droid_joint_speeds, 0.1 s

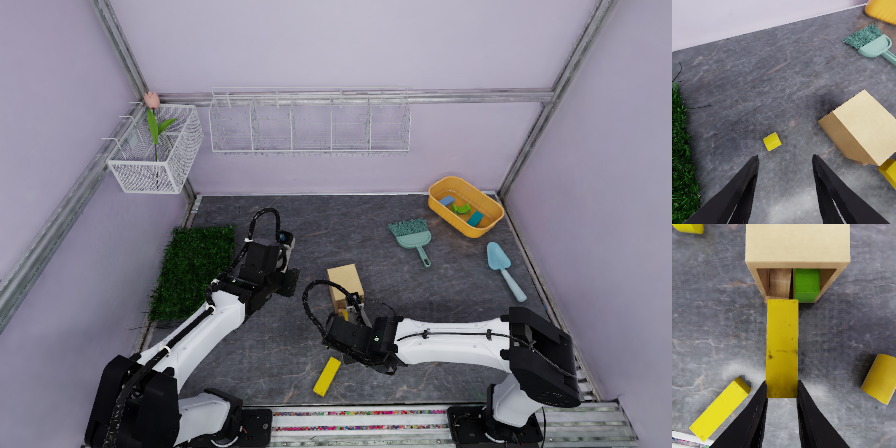R joints 71 97 61 -38 23 54, 179 3 63, 46 11 -88, 22 -97 0, 28. L joints -20 72 45 -19 0 0, 332 180 137, 65 -24 -72, -35 -94 -1, 53. Camera -126 59 878, 64 -1 -77, -1 -100 0

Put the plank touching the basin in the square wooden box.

[0.01, 0.00, 0.01, 0.00, 0.01, 0.01, 0.81, 0.00, 0.00, 0.00, 0.00, 0.00, 0.00, 0.41]
